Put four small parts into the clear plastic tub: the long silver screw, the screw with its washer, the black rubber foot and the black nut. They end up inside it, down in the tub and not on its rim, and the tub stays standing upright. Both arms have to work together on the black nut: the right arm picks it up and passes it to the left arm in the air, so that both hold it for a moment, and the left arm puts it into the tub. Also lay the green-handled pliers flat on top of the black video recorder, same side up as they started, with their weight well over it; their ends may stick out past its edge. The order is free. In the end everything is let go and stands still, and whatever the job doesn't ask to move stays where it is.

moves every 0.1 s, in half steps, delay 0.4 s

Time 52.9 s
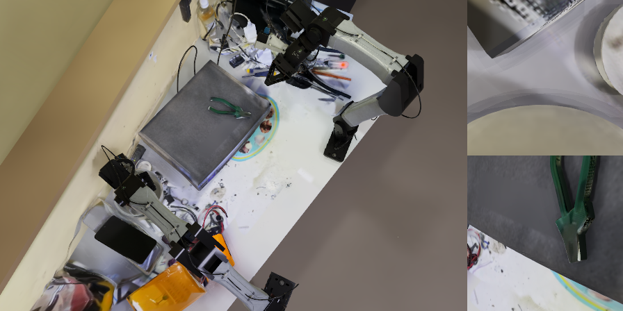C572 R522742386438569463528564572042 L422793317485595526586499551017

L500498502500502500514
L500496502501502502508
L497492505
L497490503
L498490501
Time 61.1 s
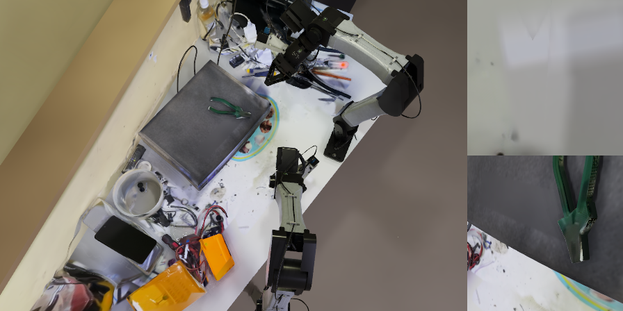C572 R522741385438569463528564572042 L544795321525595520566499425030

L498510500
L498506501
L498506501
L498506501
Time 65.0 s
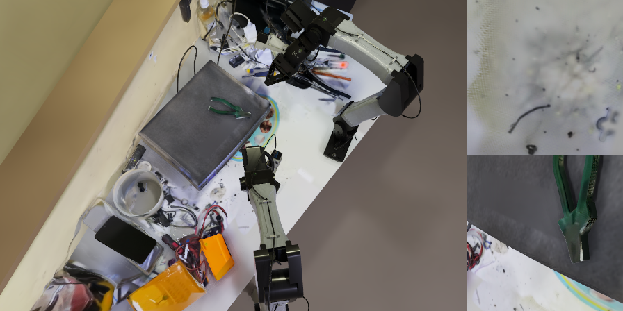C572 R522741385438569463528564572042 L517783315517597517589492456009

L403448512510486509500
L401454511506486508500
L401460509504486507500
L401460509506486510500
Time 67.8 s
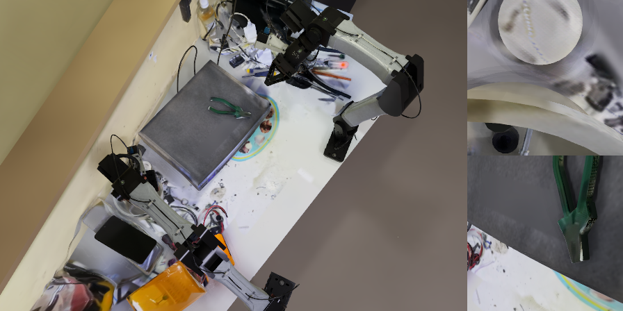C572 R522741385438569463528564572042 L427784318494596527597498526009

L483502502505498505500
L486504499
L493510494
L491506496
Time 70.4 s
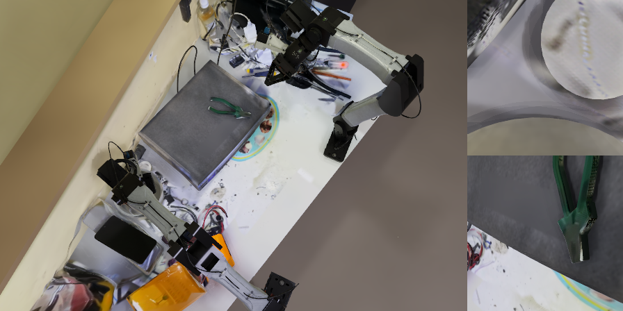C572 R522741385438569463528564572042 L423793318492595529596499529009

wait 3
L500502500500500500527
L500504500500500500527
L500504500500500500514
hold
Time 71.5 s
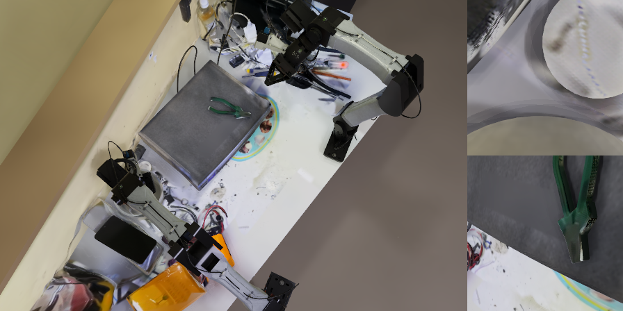C572 R522741385438569463528564572042 L423793318492595529596499529035

L497444497501500502500
L499422485500498502500
L508414467505500503500
L503396460517502508500
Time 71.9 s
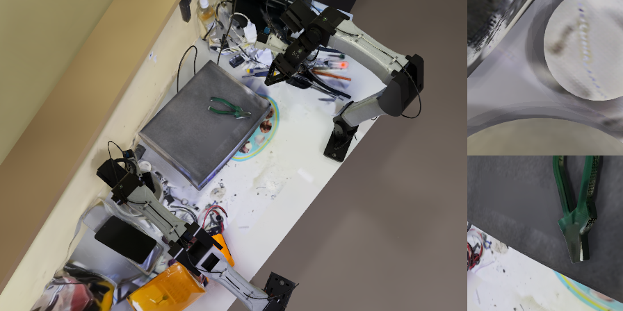C572 R522741385438569462528564572042 L423792318493595529596498529035

L508384450526504510500
L512390451530506511500
L517406453533508510500
L523418456535510508500
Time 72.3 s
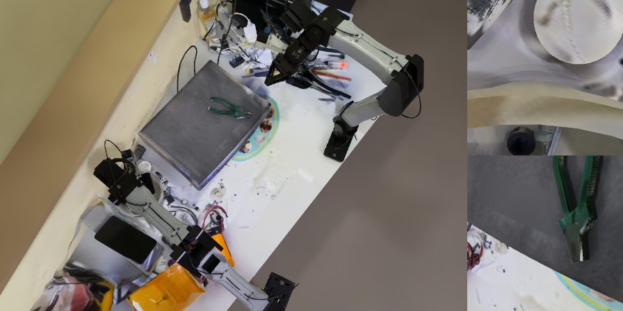C572 R522741385438569463528564572042 L425782314493595530595497530035

L521450474524510504500
L517476490512510501500
L511498505504508499500
L509508504500506498500
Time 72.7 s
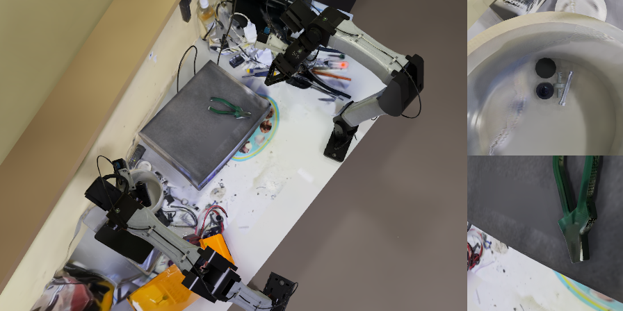C572 R522741385438569463528564572042 L425764305485587547595500530035

L505506503
L505506503
L505504503
L503504503
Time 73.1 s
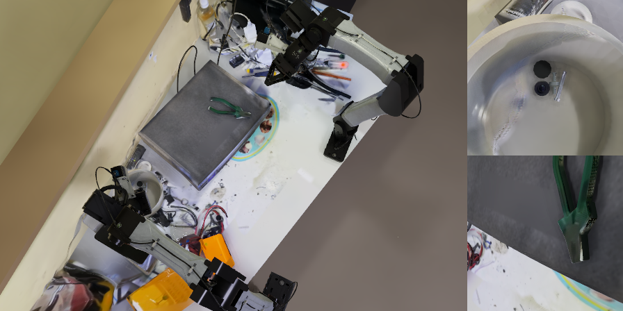C572 R522741385438569462528564572042 L426760304486584552596499529035

L503502503
hold
hold
hold
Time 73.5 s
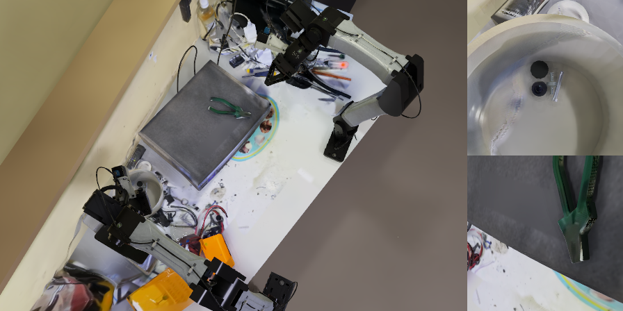C572 R522741385438569462528564572042 L427760304486584552596499527035

hold
hold
hold
hold
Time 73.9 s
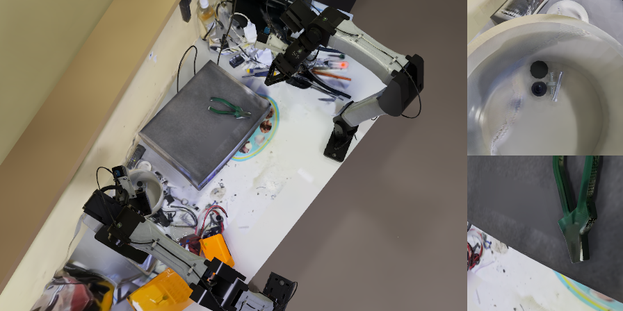C572 R522741385438569462528564572042 L427761304486584552596499527035

hold
hold
hold
hold
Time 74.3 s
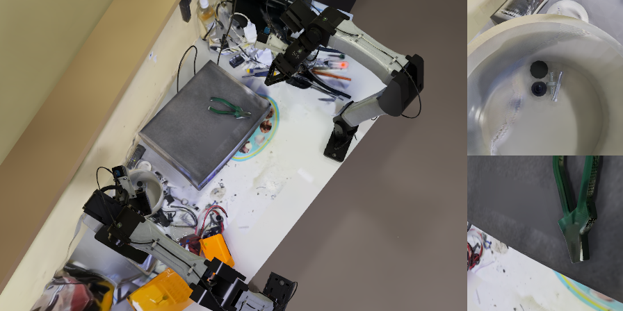C572 R522741385438569462528564572042 L427761304486584552596499527035

done
